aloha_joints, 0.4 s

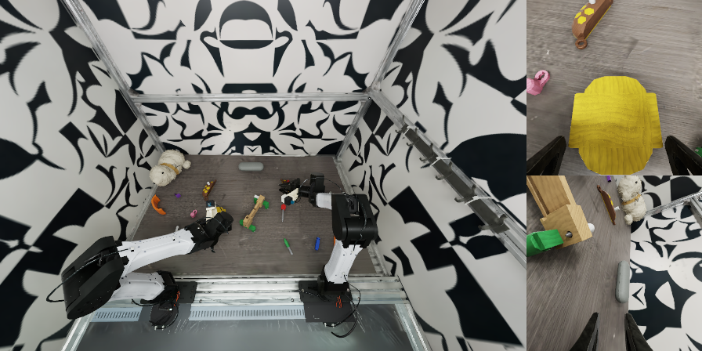R joints -1 111 55 19 -60 -103, 430 -160 104, 40 87 -29, 42 11 90, 23. L joints -48 82 37 -14 -37 -48, 274 155 62, 69 14 -71, 19 -98 -1, 91. Camera -54 -57 801, 63 -1 -78, -1 -100 1
[-0.835, 1.437, 0.644, -0.242, -0.646, -0.829, 0.99, -0.013, 1.930, 0.966, 0.331, -1.053, -1.792, 0.25]

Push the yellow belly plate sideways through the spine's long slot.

[-0.824, 1.449, 0.643, -0.223, -0.641, -0.815, 1.00, -0.013, 1.930, 0.966, 0.331, -1.052, -1.792, 0.25]
